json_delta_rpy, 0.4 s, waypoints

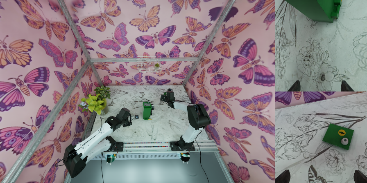R 470 -246 94, 78 -7 -62, -16 -98 -10, 91. L 198 146 141, 45 -35 -82, -89 -23 -39, 56. Camera -114 77 889, 65 0 -76, -1 -100 0

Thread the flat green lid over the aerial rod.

{"right": {"position": {"x": 32.2, "y": -17.0, "z": -31.0}, "rotation": {"roll": -2.9, "pitch": 6.1, "yaw": -18.3}, "grip": 1.00}, "left": {"position": {"x": 0.0, "y": 0.2, "z": -0.1}, "grip": 0.61}}
